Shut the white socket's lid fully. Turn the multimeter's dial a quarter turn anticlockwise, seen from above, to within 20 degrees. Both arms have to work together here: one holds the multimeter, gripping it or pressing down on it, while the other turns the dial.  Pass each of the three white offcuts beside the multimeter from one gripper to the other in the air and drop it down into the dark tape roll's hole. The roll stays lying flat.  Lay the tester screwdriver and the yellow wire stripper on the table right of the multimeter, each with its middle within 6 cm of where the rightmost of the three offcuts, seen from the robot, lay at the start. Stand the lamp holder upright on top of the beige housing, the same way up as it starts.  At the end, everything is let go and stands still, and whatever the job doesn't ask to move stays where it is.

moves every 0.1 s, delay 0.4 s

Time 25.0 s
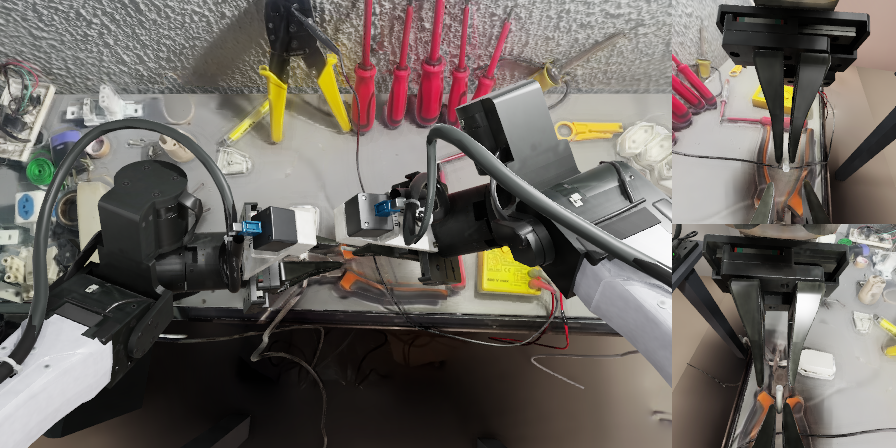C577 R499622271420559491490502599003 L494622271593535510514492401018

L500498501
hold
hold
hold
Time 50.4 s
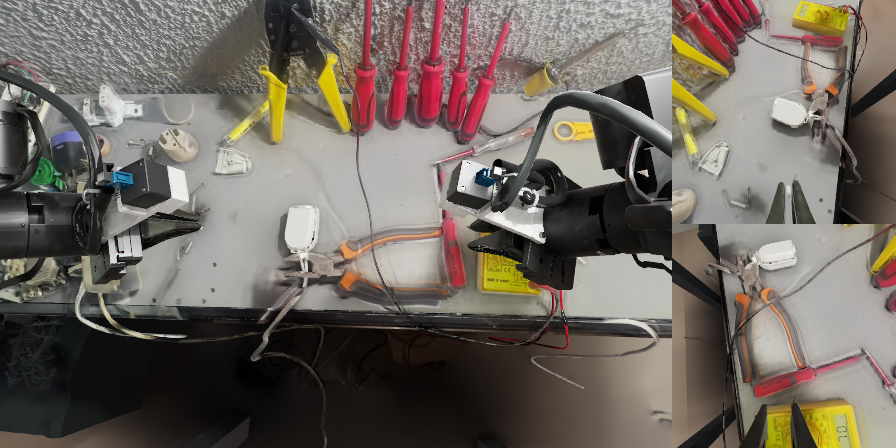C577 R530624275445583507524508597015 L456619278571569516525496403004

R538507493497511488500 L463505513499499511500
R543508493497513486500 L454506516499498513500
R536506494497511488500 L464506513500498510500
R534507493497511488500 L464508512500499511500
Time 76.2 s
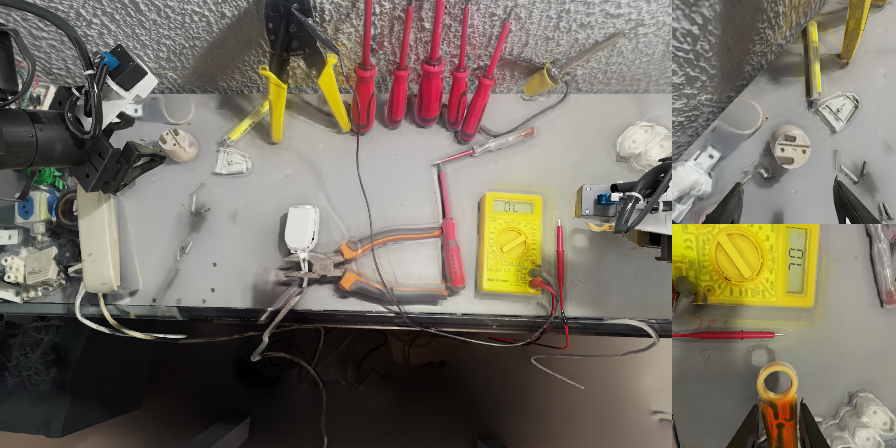C577 R575636282477596515506485599026 L433633307539586534567498426062

R501489494506495501500
R500489498507496501500
R500490498506496501500
R500491497505497501500
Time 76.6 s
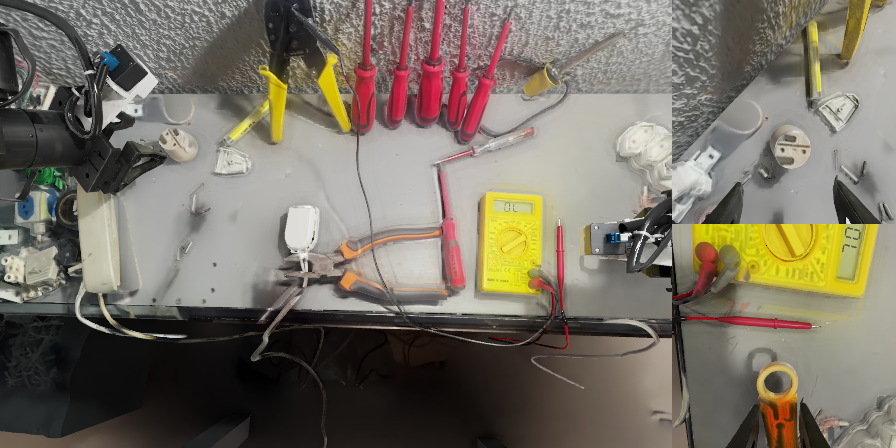C577 R577640275477596513499487599026 L433633307539586534567498426062

R500491498505497501500
R500493498505497501500
R500494498505497501500
R500493498504498501500
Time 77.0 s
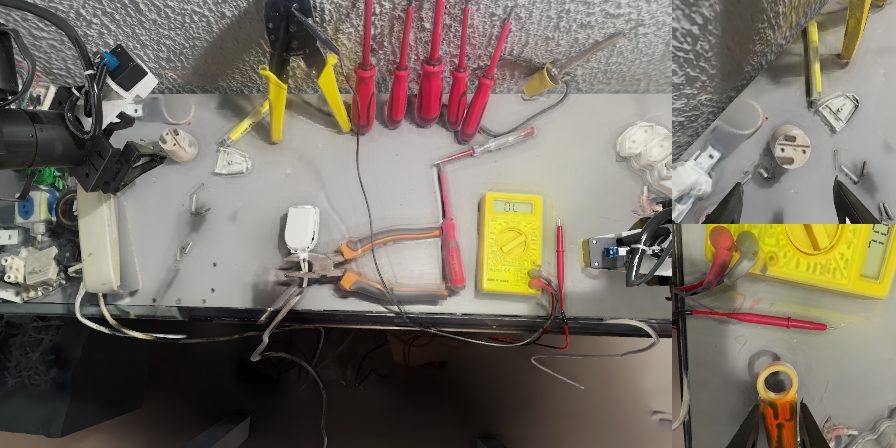C577 R578643274476596512494486599026 L433633307539586534567498426062

R499491498504499502500
R499490499504499502500
R499490499504500502500
R499489499504500502500
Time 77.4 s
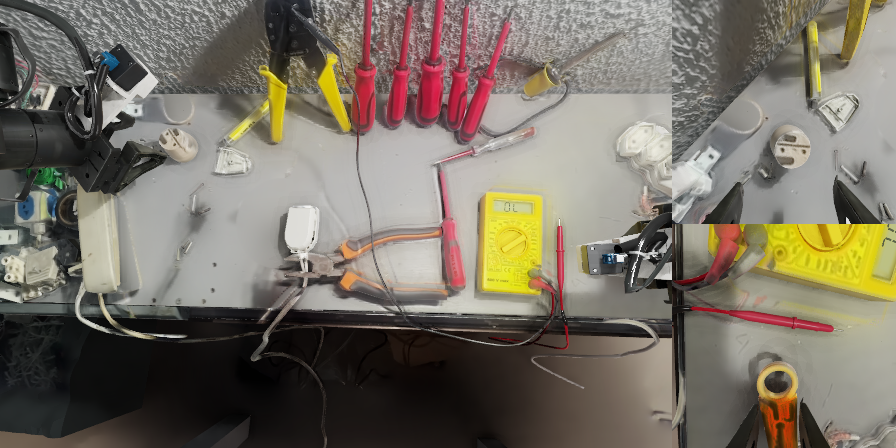C577 R578644274476596513491485598026 L433633307539586534567498426062

R499489499503500502500
R500488500503500501500
R499488502504500500500
R499490501
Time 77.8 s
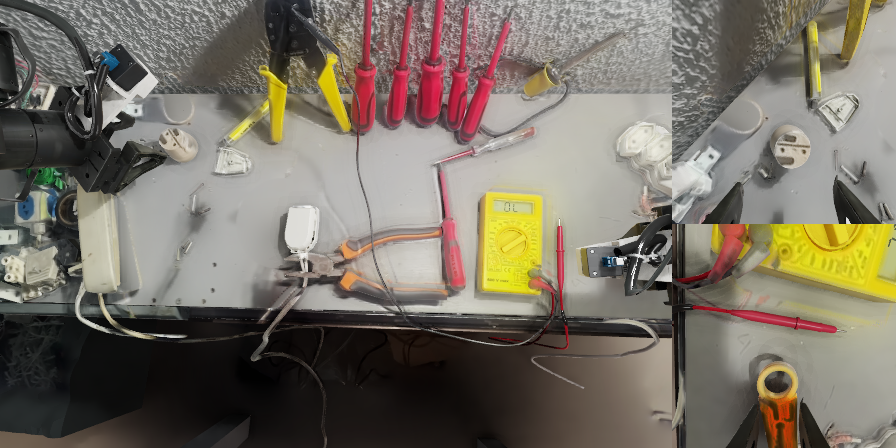C577 R578645273476596513490485598026 L433633307539586534567498426062

R500496500
hold
hold
hold
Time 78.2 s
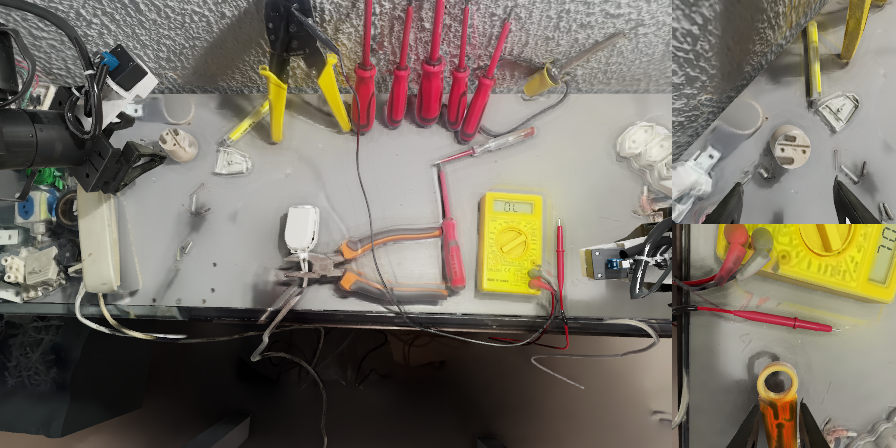C577 R578642273475596515491482598026 L433633307539586534567498426062

hold
R500509500497500500500 L504510503
R500517499495500501500 L508521505
R500522498493500501500 L511529504
R500526496492500501500 L511534501496499500500
R500522497493500501500 L509530502497499500500
